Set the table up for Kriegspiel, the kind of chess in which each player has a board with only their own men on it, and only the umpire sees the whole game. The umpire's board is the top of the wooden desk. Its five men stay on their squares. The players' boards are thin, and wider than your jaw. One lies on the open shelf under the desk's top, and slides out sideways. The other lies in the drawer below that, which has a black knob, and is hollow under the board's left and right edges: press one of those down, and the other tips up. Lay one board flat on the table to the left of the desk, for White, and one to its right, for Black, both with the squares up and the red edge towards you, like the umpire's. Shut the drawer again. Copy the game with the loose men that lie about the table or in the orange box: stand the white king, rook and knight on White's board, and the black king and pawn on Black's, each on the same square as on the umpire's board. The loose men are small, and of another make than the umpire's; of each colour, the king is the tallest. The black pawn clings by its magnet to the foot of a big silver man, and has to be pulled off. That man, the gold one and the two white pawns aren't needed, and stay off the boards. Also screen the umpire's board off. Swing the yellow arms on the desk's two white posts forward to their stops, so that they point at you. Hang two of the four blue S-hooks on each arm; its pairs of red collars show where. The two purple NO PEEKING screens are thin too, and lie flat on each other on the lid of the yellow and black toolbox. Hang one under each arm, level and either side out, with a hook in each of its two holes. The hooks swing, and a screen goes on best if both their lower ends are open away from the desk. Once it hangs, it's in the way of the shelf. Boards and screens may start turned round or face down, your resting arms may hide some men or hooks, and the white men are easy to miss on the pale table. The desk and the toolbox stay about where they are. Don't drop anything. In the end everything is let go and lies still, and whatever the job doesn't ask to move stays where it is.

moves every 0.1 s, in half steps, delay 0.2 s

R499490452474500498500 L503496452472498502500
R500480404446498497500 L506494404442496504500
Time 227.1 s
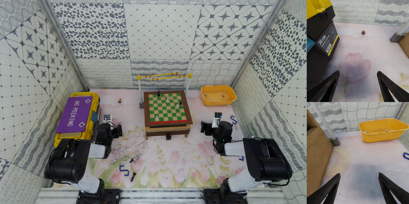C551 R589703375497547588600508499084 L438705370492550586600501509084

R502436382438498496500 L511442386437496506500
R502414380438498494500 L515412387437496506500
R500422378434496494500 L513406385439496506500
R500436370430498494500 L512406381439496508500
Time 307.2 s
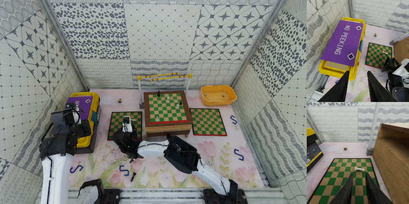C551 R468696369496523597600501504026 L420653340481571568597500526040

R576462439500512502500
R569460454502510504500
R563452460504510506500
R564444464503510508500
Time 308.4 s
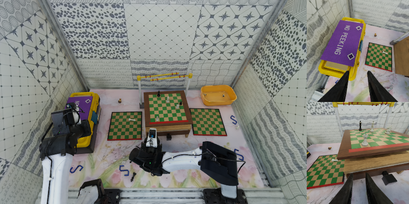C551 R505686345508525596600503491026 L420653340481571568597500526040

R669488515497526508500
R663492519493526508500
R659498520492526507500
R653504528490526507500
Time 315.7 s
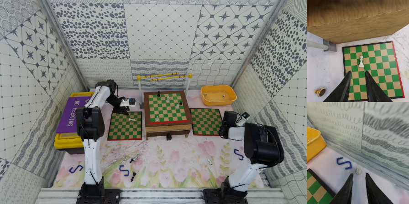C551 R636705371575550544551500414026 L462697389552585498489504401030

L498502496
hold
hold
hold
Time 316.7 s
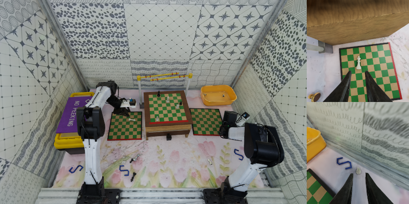C551 R636705371575550544551500414026 L463699387553585495489501401030

L526564508506498500500
L517548511506498500500
L511534513506498500500
L510528507504498500500
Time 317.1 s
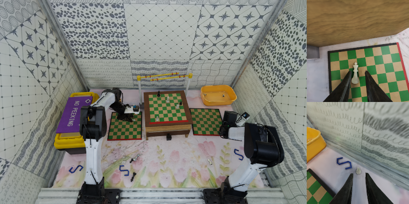C551 R636705371575550544551500414026 L467712385553585493488500401030

L508518505
L506510506
L503504510
L501502510
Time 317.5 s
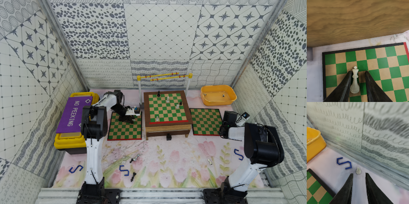C551 R636705371575550544551500414026 L468715385553585493488500401030

L501502508
L501502508
L502500506
hold
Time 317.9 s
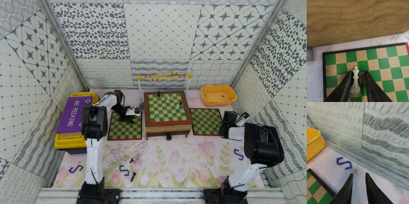C551 R636705371575550544551500414026 L468716385553585494489500401030

hold
hold
hold
hold
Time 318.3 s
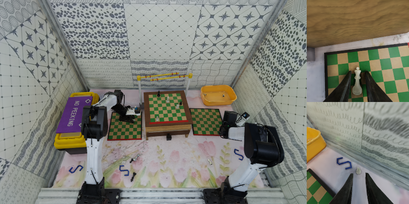C551 R636705371575550544551500414026 L468716386553585495489501401030

L498500500500500500470
L498500500500500500470
L498500500500500500488
L498500500500500500488
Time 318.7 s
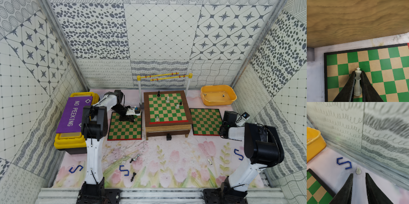C551 R636705371575550544551500414026 L468716386553585495489501401012

L498500500500500500488
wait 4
L498470502498496500490
L498444502498492502490
L479430517506466500490
L460420537516442497490
L434422526520422499490
L415432521520412499490
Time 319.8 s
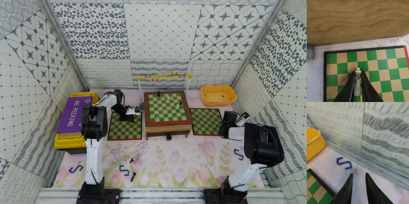C551 R636705371575550544551500414026 L468714384553585496496498400012

L403452508516408501490
L404464502516408501490
L414478496514414501490
L422486497514422501490
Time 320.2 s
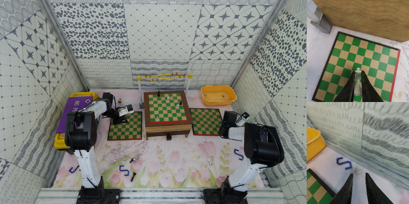C551 R636705371575550544551500414026 L457708379550585518535499406012

L443492508516442501490
L461498516516460503490
L477508523514476503490
L482514525512486505490
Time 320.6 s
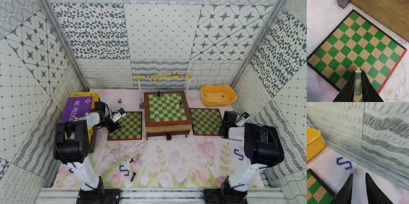C551 R636705371575550544551500414026 L448711371542585531565497424012

L484510523512490505490
L487514517508494505490
L487510513506494504490
L487504515506494504490
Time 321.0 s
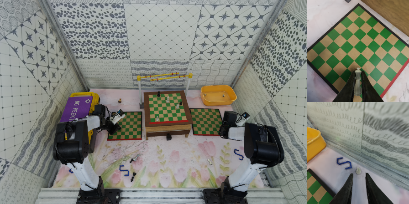C551 R636705371575550544551500414026 L447715371540585535569498428012

L487498517506496504490
L487498515506496504490
L487498515506496504490
L487498515506496504490
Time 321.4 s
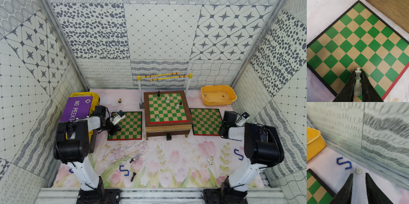C551 R636705371575550544551500414026 L447716371540585535569497428012

L489498513506496502514
L491496511504496502512
L495498508502498502510
L498498504
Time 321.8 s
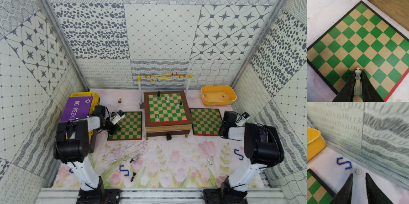C551 R636705371575550544551500414026 L446716372538585537570500429019

hold
hold
L500496502
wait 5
L497506482486498507500
L492516461471498516500
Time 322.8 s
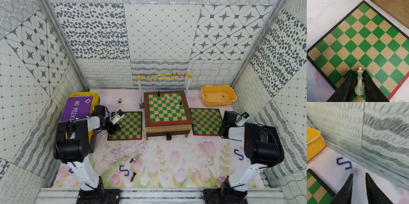C551 R636705371575550544551500414026 L445716373537585538571501429024

L487518451452498533500
L484520443439498546500
L487514447432500554500
L486510443430500558500
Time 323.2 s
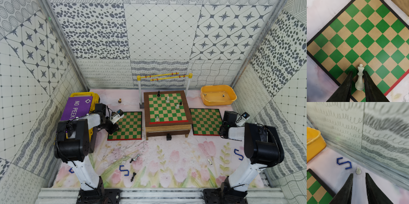C551 R636705371575550544551500414026 L443716371528592528572499431024

L482504443430500558500
L480498441430500560500
L482494443432500558500
L485490449434500558500
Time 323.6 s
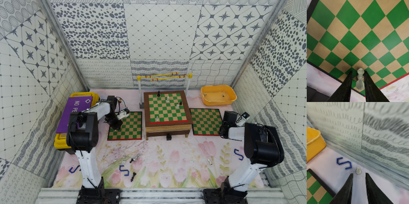C551 R636705371575550544551500414026 L444716372503600503571499430024

L494490470451500547500
L505494490466502536500
L505496490477502523500
L503500488483500515500
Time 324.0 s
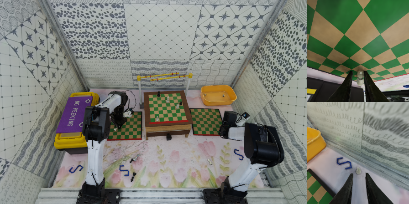C551 R636705371575550544551500414026 L445716374481596480571500430024

L497500478485500509500
L496500476488500507500
L498500476488502507500
L498500476490502507500
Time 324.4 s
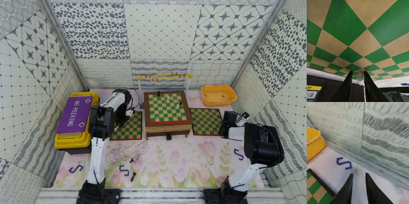C551 R636705371575550544551500414026 L446716376476594477571501430024

L498502476490502505500
L500502476490502505500
L499502478490502505500
L499502480492502503500
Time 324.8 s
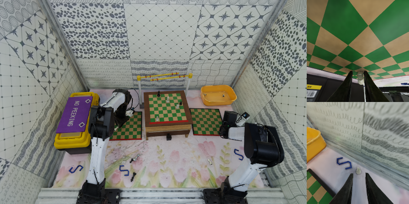C551 R636705371575550544551500414026 L445716375475594476571501430024

L499504486494500502500
L497504492
L498502498
hold
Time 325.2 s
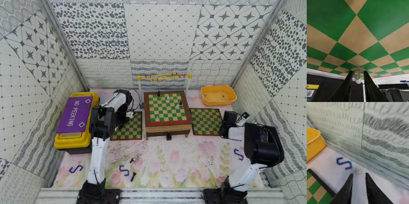C551 R636705371575550544551500414026 L446716373473592473570500429024

hold
L498502500500500500476
L498502500500500500476
L500500500500500500488
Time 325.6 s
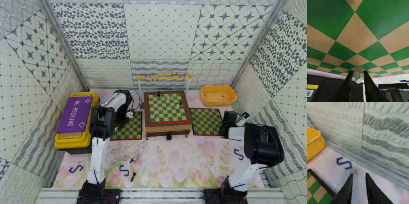C551 R636705371575550544551500414026 L445716373473592473571500429018

L500500500500500500488
L500502500500500500488
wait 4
L500472502502498500490
L502444504506494498490
L513438543543482493490
L526432588581472483490
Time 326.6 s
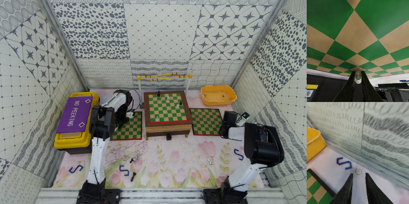C551 R636705371575550544551500414026 L445716372473592472571500429012

L536428600602464478490
L543422609612462473490
L547426611612462473490
L549432607610462473490
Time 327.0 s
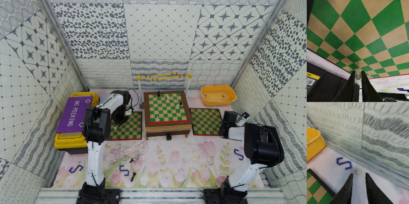C551 R636705371575550544551500414026 L446711375477597492579514440012

L551428608610462471490
L547418607612462471490
L541408607614460469490
L539400607616460467490
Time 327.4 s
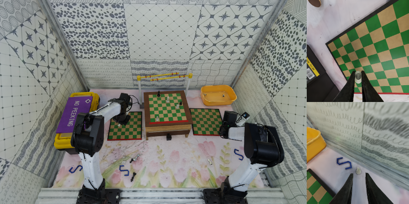C551 R636705371575550544551500414026 L451709379483595527589526463012

L536392600619460464490
L534386592621460462490
L529380578621462458490
L524374566621462456490
